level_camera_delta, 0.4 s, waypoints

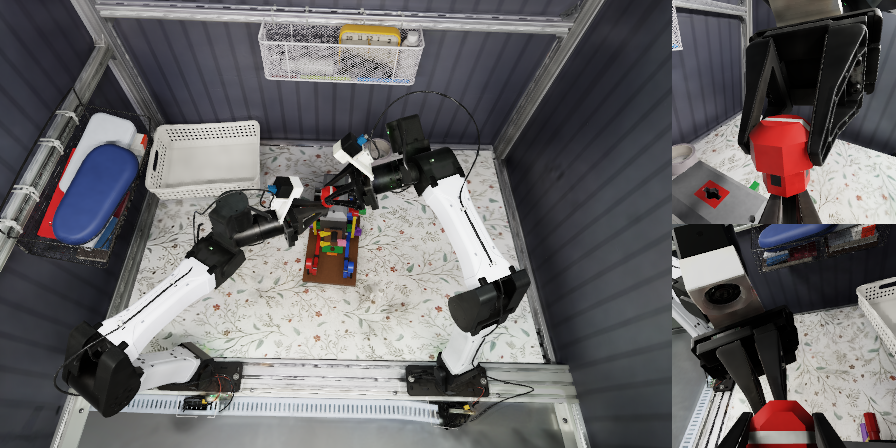R 1 619 414, -94 33 -11, -3 24 97, 36. L -23 654 398, 92 6 39, 39 -9 -92, 10. Camera 981, 1 88 48, 100 -2 0

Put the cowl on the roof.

R500501500500500500464 L500501500500500500493
